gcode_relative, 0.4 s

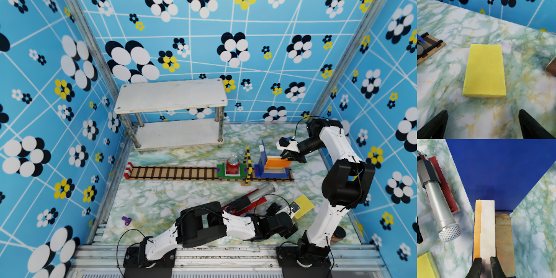R 360 -263 173, 1 66 -75, 100 -2 1, 10. L 149 -272 45, 45 -74 -51, -85 -52 0, 85. Camera -115 62 894, 64 1 -77, 0 -100 -1

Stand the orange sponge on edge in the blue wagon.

T1 G91 G1 X1.7 Y-0.6 Z-29.1 A-0.1 B-0.5 C0.0 S2.9
T2 G91 G1 X0.0 Y0.0 Z0.0 A0.0 B0.0 C0.0 S85.0
